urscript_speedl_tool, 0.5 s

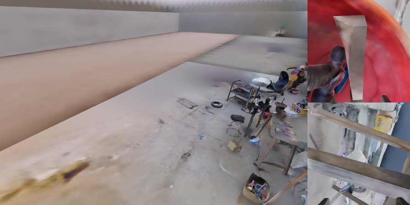R 2457 1906 2961, 65 40 -64, 42 -90 -13, 69. L 2917 2144 3316, 35 87 36, 92 -25 -30, 46. Camera 2513, 0 49 87, 100 0 0

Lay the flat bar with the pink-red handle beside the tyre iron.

speedl(in_tool([-0.001, 0.000, 0.000, 0.00, 0.00, 0.00]), a=5) # right
rq_move(65) # right
speedl(in_tool([0.011, 0.002, 0.062, 0.00, 0.00, 0.00]), a=5) # left
rq_move(131) # left
